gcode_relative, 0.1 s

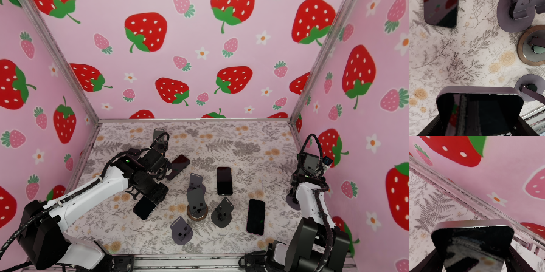R 277 -494 139, 36 -60 -71, -83 -56 5, 71. L 229 131 144, 14 -11 -98, -58 -82 1, 71. Camera -120 -61 917, 64 0 -77, -1 -100 -1

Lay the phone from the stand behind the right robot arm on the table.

T1 G91 G1 X0.7 Y-1.1 Z4.8 A0.0 B0.0 C0.0 S29.5
T2 G91 G1 X-1.5 Y8.2 Z-21.8 A1.7 B2.2 C1.3 S29.9
